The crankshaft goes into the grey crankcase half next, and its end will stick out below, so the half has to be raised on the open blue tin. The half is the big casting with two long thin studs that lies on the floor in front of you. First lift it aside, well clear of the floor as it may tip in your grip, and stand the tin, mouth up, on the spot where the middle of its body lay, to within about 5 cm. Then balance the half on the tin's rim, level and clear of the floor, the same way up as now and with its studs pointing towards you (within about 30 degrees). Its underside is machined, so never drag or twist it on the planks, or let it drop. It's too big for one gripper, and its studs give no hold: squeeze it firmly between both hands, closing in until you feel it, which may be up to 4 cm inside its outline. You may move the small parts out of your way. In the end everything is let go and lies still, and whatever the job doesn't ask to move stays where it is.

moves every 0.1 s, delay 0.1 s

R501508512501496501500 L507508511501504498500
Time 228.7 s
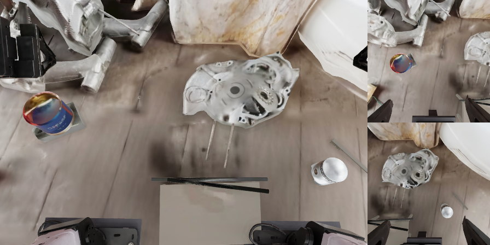C569 R579569299499587549600502498092 L443571300502588548600498501092

R503516524502491502500 L513516522502509496500
R502523532502487504500 L519521529502512494500
R502526532502484505500 L525523529501515492492
R500526531504483505500 L529523528502516491492
R499524530505482505500 L530522527503516490500
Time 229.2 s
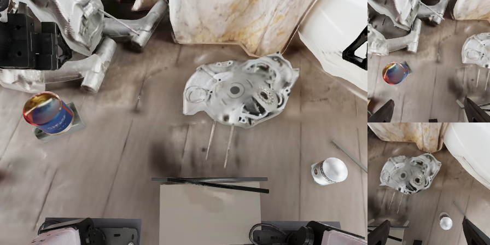C569 R582578310491586551599505509092 L447579311510586550599493491085

R499525527506482505500 L532523525503517490495
R501526527507482505500 L533525523503517490495
R501526525507482505500 L533525522503517490500
R501527524507482505500 L534526519504517490495
R501528522508482505500 L535527518504517489495
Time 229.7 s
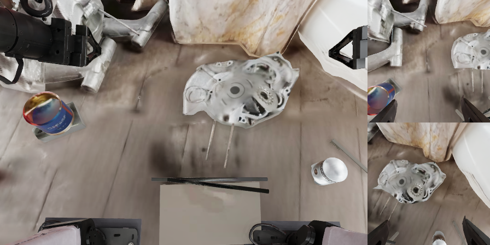C569 R585590322478582554596508527092 L456591322527582551595485473078

R501527520509482505500 L535526515503517489500
R501528518510482505500 L536528513503517489500
R501528516511482505500 L537528512504518489500
R500528514511483505500 L537528509504517489500
R500528512511483505500 L536529506504517489492
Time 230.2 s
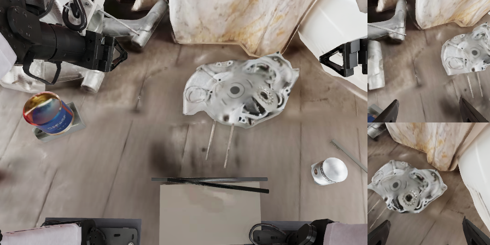C569 R588603330466575557589507544092 L467604330544575549587478456076

R500528511512484504500 L536530503503517489492
R500528510512484504500 L536530501503517489500
R499529507513485504500 L536531499504516489495
R499529506514485504500 L535532495504516488495
R499529504513485504500 L534531493503516488500
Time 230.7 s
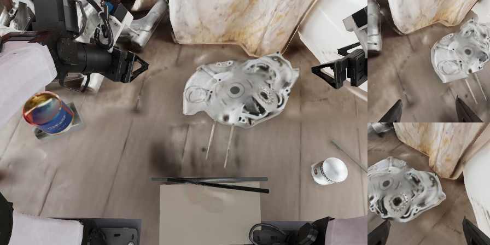C569 R591617334455566560581502559092 L478618333559567545576474440065

R498530502513485504500 L533532489503515488500
R497531501515485504500 L533532487503515488500
R496531500515486504500 L531531484503515488500
R494533498514487503500 L529532482502514488493
R492534497514487503500 L527532480503513489493
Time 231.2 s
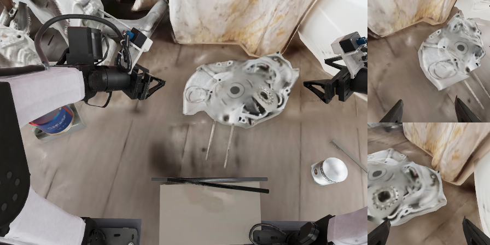C569 R592632335445557561571494570092 L487633330572557540563471428061

R492532497513488503500 L525530479502512489500
R493521497510490503500 L519520481500510491500
R493516498508492503500 L515516483500508492500
R493512500507493502500 L513512486502506493500
R494514500506494502500 L512513485500506493500
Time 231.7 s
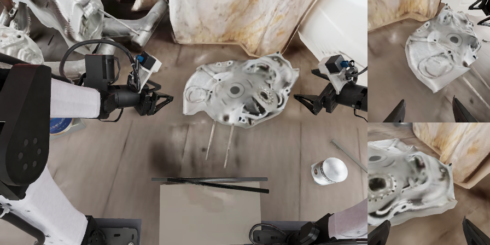C569 R590644334438551560564488576092 L492643326579549537555471422058

R494513500505495502500 L511514485498505494500
R494510501505496502500 L510509488499505494500
R494507500504496502500 L509507489498504494500
R493507499503496503500 L509506489498504494500
R493507499503496503500 L509506490498504494500
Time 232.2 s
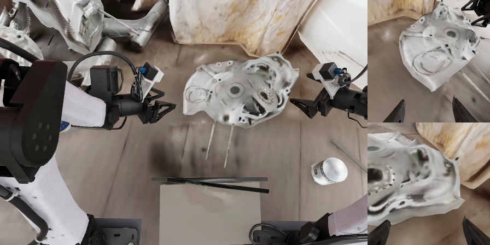C569 R590649334437550559562486578092 L494648323581546536552470420058

R494507500503497502500 L509506490498504495500
R495505501504497502500 L508506490498504495500
R495503501503497503500 L508502492498503495500
R494502500502497503500 L507500493498503496500
R495499500502498503500 L507498494498503496500
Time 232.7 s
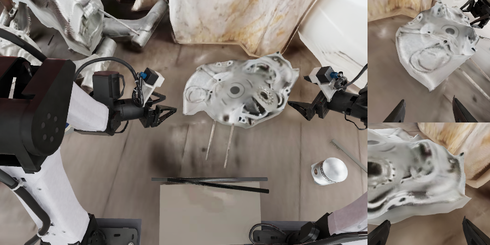C569 R590652334436550559561485578092 L495651322582545536551469420058

R495497501503498503500 L506498495498503496500
R495497501503498503500 L506498494498503496500
R495497501503498503500 L506498495498503497500
R495497501503498503500 L506499495499503497500
R495497501502498503500 L506498495499503497500
R495499500502498503500 L506498495499503497500
R496500500 L506498495499503497500
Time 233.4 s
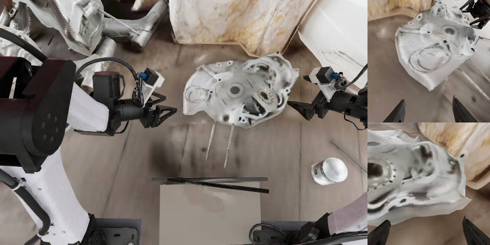C569 R589651334435548559560485578092 L495651322582544536551469420058

R497500500 L506498495499503497500
R498500500 L506498495499503497500
R498500500 L506498495499503497500
R498500500 L505499496499503497500
L503499497499502498500
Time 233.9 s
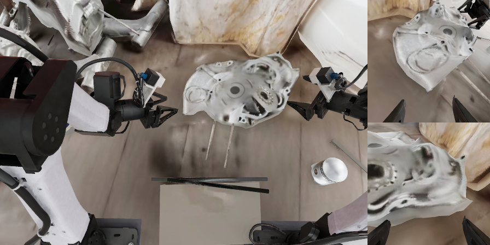C569 R589651334435548559560485579092 L496651321584543534549468419058

L502500498
R498501500
hold
hold
hold
